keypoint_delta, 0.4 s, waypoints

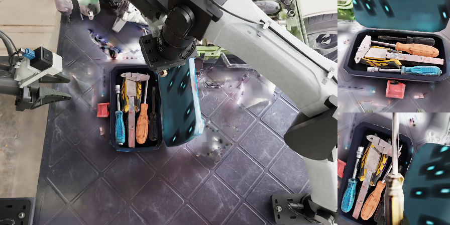R 7 520 312, -20 97 17, 91 12 40, 14. L -199 545 255, 80 58 13, 17 -1 -99, 39. Camera 704, 5 94 35, 100 -5 0

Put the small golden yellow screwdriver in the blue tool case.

R407569448521503510499501487 L500500500501500496499500505
